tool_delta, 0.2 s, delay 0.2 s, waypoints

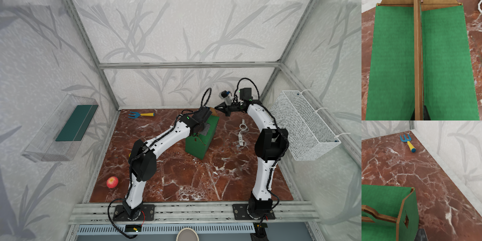R 222 664 667, -83 43 36, 40 1 92, 0. L 120 683 530, 31 76 57, 88 0 -48, 4. Camera 882, 0 76 65, 100 1 0

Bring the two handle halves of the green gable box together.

R500500500500499500500 L509499490501504499496
